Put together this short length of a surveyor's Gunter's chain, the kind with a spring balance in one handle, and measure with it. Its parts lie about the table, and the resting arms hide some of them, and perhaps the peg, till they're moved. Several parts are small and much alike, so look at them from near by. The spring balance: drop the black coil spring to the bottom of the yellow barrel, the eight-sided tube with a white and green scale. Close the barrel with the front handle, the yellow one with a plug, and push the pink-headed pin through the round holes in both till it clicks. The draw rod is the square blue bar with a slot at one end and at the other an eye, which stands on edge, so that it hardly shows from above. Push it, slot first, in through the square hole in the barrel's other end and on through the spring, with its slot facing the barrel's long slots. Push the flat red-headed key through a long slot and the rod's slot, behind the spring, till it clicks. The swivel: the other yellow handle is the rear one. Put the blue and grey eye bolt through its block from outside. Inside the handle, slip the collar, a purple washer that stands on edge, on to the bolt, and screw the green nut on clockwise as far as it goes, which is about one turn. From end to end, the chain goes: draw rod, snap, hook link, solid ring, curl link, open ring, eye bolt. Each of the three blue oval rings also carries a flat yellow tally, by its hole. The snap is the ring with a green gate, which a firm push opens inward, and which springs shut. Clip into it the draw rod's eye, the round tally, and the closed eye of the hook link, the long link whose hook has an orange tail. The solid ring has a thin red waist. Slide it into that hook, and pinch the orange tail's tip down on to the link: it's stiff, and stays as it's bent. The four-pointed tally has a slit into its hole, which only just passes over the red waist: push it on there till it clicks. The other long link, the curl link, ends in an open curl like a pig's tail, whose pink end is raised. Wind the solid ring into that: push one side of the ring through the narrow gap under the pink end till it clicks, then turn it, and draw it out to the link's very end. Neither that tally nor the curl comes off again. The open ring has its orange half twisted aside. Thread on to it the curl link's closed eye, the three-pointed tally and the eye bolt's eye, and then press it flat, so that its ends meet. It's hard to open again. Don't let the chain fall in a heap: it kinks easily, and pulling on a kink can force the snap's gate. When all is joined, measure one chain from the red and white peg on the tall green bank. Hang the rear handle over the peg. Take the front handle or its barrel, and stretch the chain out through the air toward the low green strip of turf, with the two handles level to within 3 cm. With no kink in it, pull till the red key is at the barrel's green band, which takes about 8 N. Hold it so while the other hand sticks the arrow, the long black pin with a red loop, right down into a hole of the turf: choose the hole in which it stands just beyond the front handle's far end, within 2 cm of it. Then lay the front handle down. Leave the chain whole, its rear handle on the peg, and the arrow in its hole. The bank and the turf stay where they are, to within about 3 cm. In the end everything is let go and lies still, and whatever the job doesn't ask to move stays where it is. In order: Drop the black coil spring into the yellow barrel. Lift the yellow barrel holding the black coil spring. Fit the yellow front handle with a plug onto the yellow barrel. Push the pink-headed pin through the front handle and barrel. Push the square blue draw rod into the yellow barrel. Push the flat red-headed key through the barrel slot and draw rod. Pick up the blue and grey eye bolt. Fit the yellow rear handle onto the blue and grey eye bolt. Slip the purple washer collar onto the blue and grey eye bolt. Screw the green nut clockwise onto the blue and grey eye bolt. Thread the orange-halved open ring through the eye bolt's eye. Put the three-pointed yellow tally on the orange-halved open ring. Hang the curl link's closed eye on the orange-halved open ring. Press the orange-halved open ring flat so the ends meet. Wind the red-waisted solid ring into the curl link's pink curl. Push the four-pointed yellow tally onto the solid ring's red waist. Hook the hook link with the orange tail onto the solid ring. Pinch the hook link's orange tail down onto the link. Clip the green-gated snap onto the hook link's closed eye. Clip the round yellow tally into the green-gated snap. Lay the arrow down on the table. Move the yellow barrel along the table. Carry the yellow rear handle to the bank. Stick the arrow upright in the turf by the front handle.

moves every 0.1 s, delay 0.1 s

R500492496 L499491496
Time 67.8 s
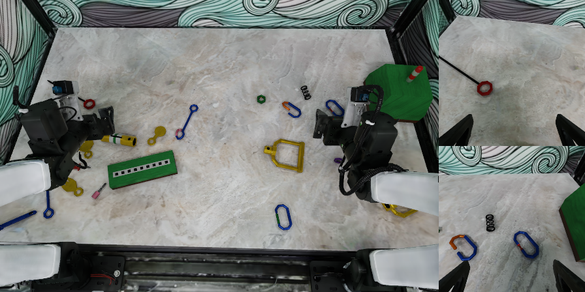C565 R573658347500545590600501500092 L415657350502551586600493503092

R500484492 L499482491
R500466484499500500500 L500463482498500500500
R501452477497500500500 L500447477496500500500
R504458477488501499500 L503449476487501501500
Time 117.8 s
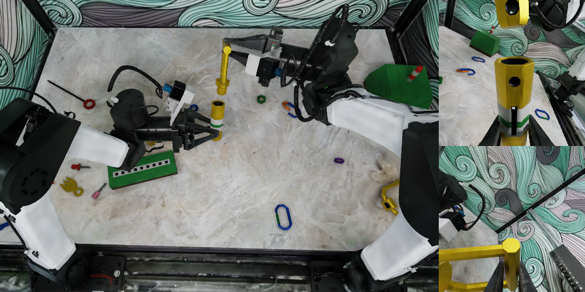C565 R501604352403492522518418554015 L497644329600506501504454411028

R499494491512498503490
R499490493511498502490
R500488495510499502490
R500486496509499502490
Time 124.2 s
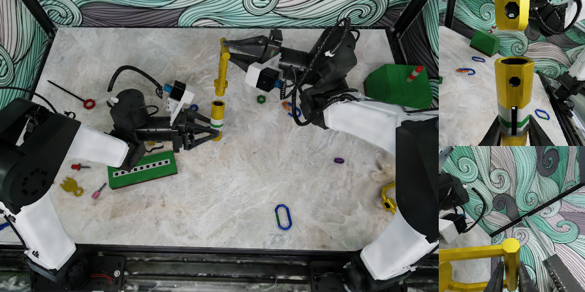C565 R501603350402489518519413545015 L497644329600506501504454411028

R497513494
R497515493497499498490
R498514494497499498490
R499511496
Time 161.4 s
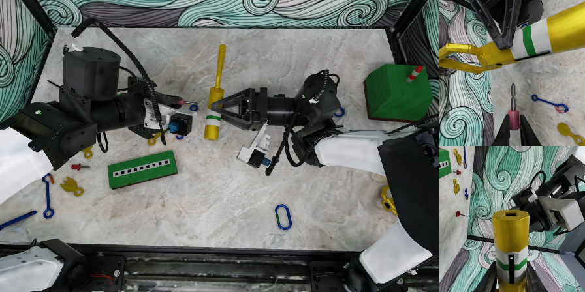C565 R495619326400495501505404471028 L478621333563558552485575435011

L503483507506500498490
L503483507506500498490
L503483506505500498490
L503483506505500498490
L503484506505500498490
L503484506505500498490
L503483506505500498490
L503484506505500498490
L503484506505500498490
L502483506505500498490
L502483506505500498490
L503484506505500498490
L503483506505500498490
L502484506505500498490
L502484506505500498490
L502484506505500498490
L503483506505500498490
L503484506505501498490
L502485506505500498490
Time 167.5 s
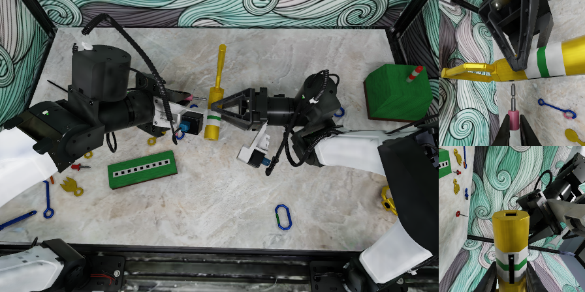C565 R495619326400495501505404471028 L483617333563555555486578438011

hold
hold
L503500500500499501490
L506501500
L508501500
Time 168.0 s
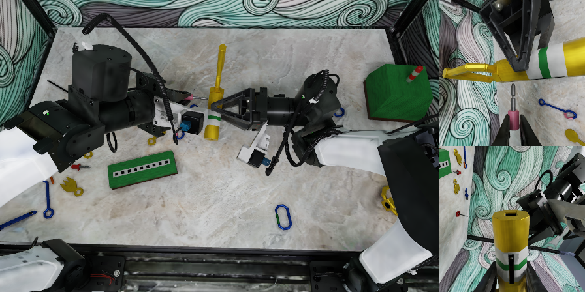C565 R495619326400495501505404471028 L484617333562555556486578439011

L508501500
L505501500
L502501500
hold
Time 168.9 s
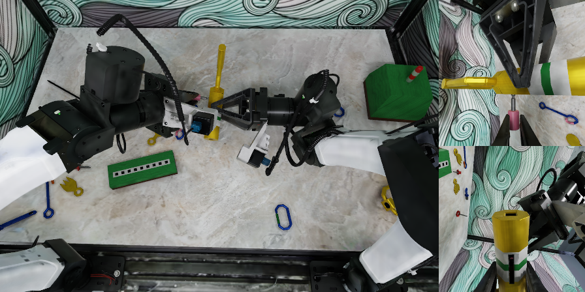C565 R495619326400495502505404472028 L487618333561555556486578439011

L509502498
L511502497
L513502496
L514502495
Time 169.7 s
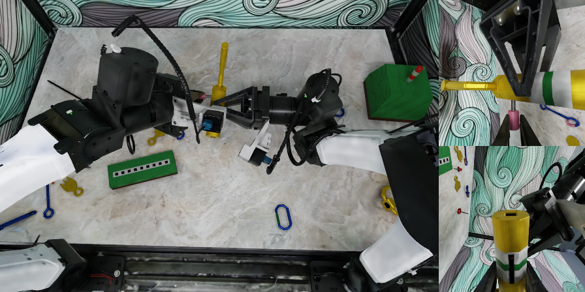C565 R496620328400495504504404472028 L489618334558556559488578438011

R498499496 L510502493499505499490
R498499496 L510502493499505499490
R498499496 L510502493499505499490
R498499496 L510502493499505499490
R498499496 L510502493499505499490
R498499497 L510502493499505498490
R498499497 L510502493499505498490
R498499497 L510502494499505498490
R498499498 L510502494499505498490
R497499497 L510500494499507498490
R496499496 L510499495498509497490
R495498495501498500490 L512498494498512496490
R494498494501497500490 L513497493498514495490
R494498493501497500490 L513496492498513496490
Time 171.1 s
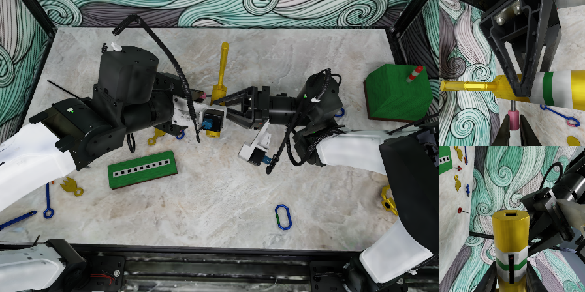C565 R496620327400495504504404472028 L490618333561556556486577438011

R496497495 L508495495499509497490
R497497497 L506494496500507497490
R498497497 L506494496500506497490
R498497497 L506494496500506497490
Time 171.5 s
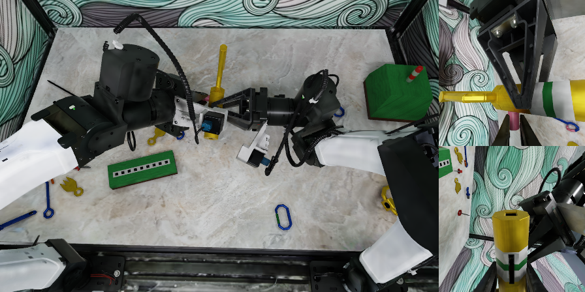C565 R495620327400495503504404473028 L491619333562557554484576437011

R498497497 L506494496500506496490
R498497497 L506494496500506496490
R498497497 L506494496500506496490
R498497497 L506494496500506497490
R498497497 L506494496500506497490
R498497498 L506494496500505497490
R498497498 L506494496500505497490
R498497498 L506494496500505497490
R499498498 L504496498500504498490
R500498499 L501498499500502499490
R500499499 L501498499
R501499501500500500490 L499499501500500500490
R503500502 L496501502500498501490
R503500503500501500490 L496501502
R503500503 L496501502
R503500503 L496501502
R503500503 L496501502
R503500503 L496501502
R503500502 L496501502
R503500502 L496501502
R503500502 L496501502
R503500502 L496501502
R503500502 L496501502
R503500502 L496501502
R502500502 L497501502
R502500502 L498501501
R502500502 L498501501
R502500502 L498501501
R502500502 L498501501
R502500502 L498501501
R502500502 L498501501
L498501501
L498501501
L498501501
hold
L499501500500500500514
L499501500500500500512
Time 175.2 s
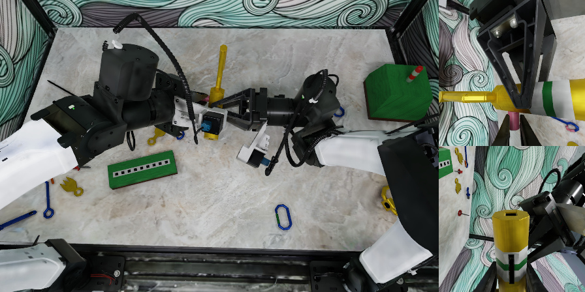C565 R495620327400495503504404473028 L491619333562557553484576437012

L499501500500500500509
hold
R500500502
R500500502
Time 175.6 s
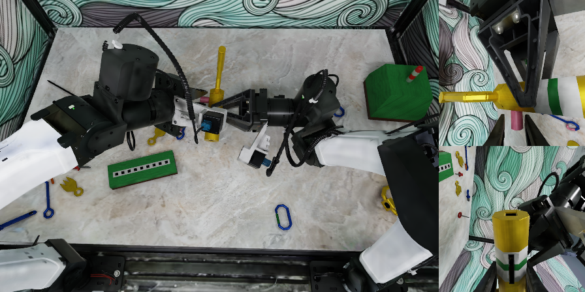C565 R495620326400495501504404472028 L490619333562557554484576437022

R500500503 L494495494
R500500503 L488490489
R500500503 L473493489499496503500
R500500503 L461499490498493505500
R500500503 L456507493496490507500
R500500502 L453517495494489510500
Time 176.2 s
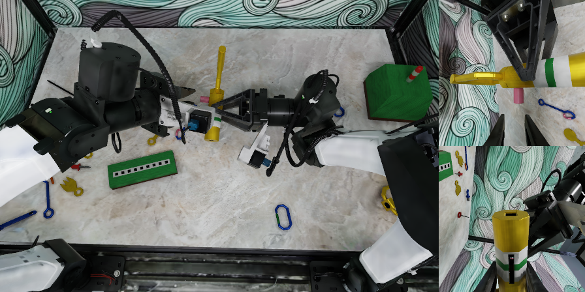C565 R495620326400495501504404472028 L480616332556559559488576436022

R500500502 L454522496493488511500
R500500502 L452524496493487511500
R500500502 L465519495495491508500
R500500502 L465517495495491508500
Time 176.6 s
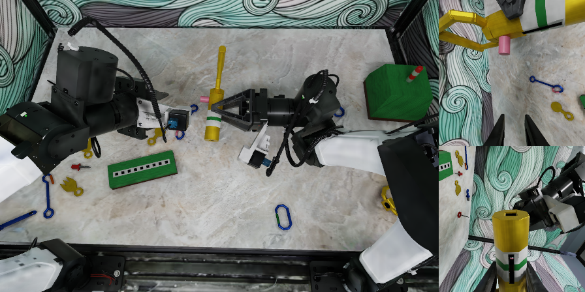C565 R495620326400495501504404472028 L468621333544565561490572431022

L463516494494491508500
L455518494494489509500
L467515493495492507500
L467516491494493507500
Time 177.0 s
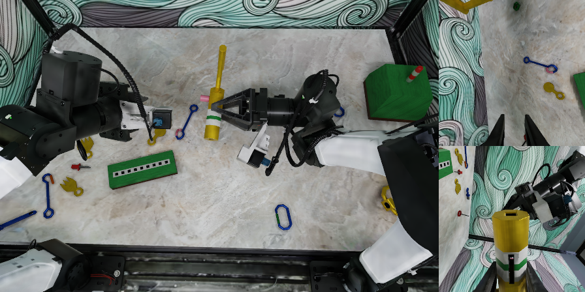C565 R495620326400495502504404472028 L456625333533570563493568427022

L465516490493492507500
L455519489492489507500
L468515489494493506500
L468515487493493506500
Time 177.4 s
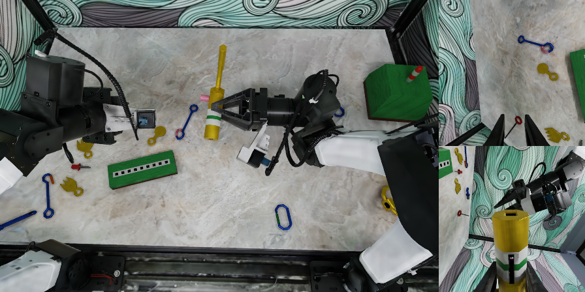C565 R495620327400495502504404472028 L445629332522575562498564423022

L467516486492493506500
L457519484491490506500
L469515485493493505500
L470515483492494505500
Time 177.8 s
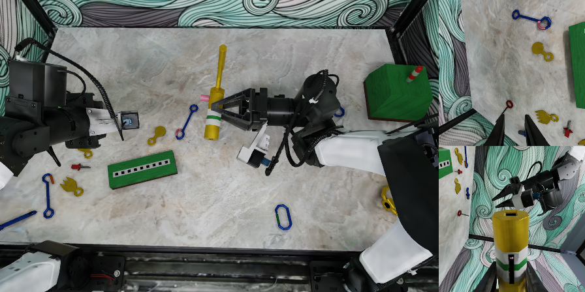C565 R495620327400495502504404472028 L434632330513579559504560420022

L468515482491494505500
L460518480490491505500
L472516482491494504500
L474516479491495503500
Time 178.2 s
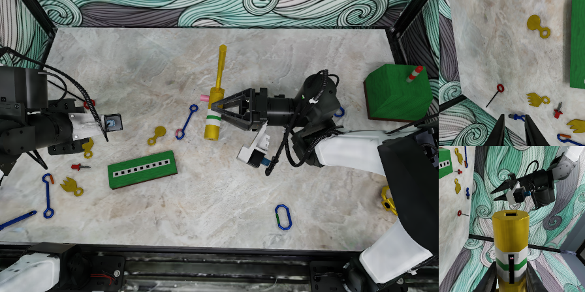C565 R495620327400495502504404472028 L423636328504583555510555417022

L471516478491494503500
L462518475489492503500
L476514479491495502500
L478514478490496501500
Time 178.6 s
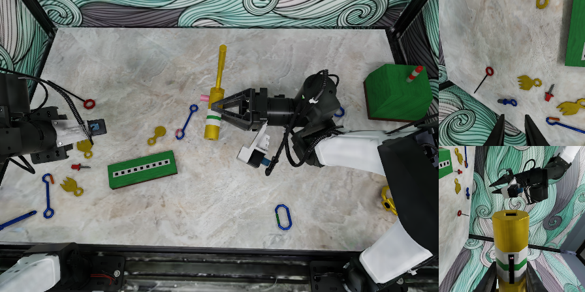C565 R495620327400495502504404472028 L411639323495587549517549415022

L476516475489495500500
L467519471488493500500
L479517476490496499500
L483518475489497498500
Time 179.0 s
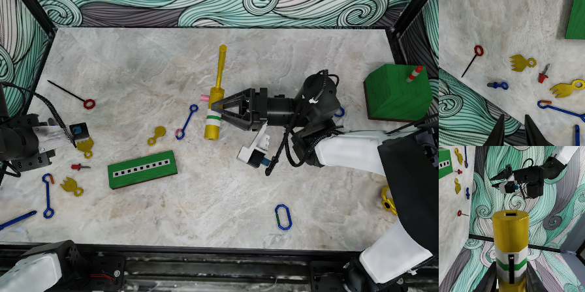C565 R495620327400495503504404472028 L401642318489589543525545414022

L482518474488496497500
L474521469487494496500
L484518475489496496500
L487517474489497495500
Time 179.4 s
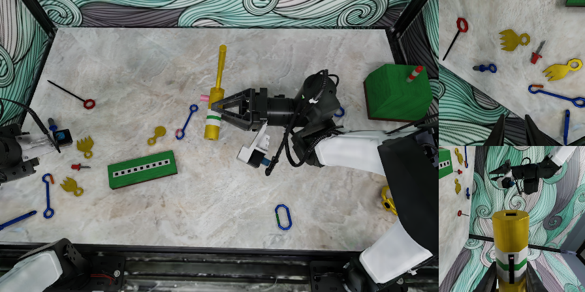C565 R495620327400495503504404472028 L391645312485593535534538414022

L485517472489496494500
L478520467488494494500
L487516474490497494500
L490515475490498493500
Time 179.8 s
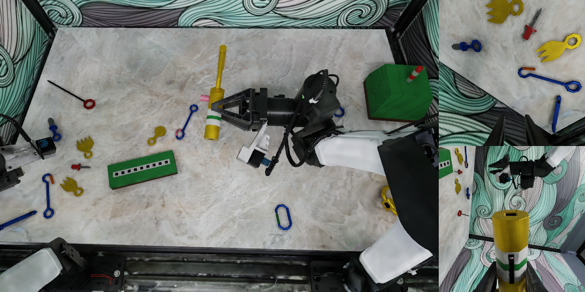C565 R495620327400495503504404472028 L382649305483595526542530415022

L488515472490496492500
L481517465489493492500
L489511475492496493500
L490510476492497493500
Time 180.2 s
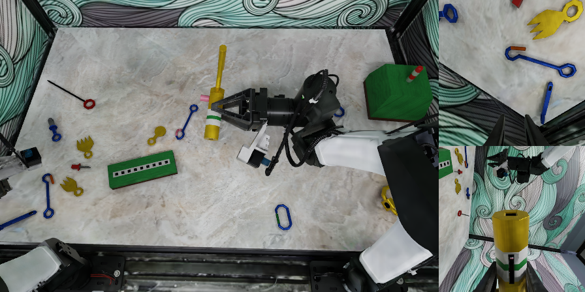C565 R495620327400495503504404472028 L375654297486598516551521417022

L488509473492495492500
L483510469491493491500
L489507474493495492500
L494506478494497492500
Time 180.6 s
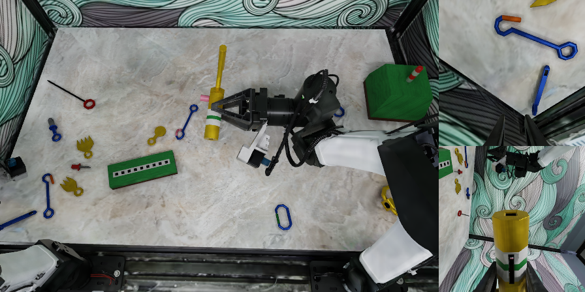C565 R495620327400495503504404472028 L368657289490599509560513421022

L497505480494498493500
L497505480494497492500
L499504483494498493500
L501503485495498493500
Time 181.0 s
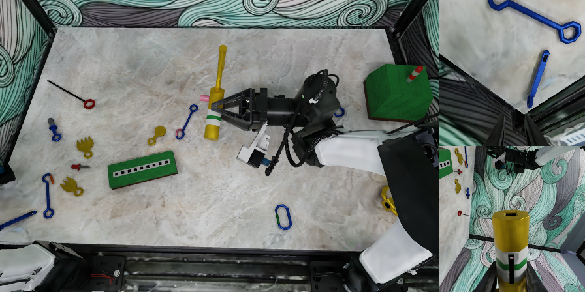C565 R495620327400495503504404472028 L364659285492600505564509424022

L502502486495499493500
L503502487496499493500
L504502488496499493500
L505502488496500493500
